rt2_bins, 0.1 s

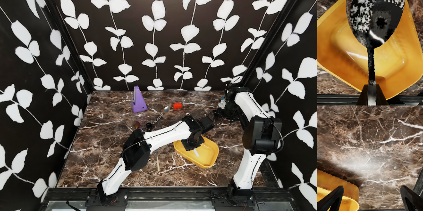R 380 -325 124, -1 0 -100, -2 -100 0, 92. L 225 -127 113, 7 -20 -98, 35 -91 21, 12. Camera -117 60 877, 63 0 -77, 0 -100 1

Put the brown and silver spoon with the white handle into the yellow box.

0 128 128 128 128 128 128 0 127 122 120 130 130 130 239
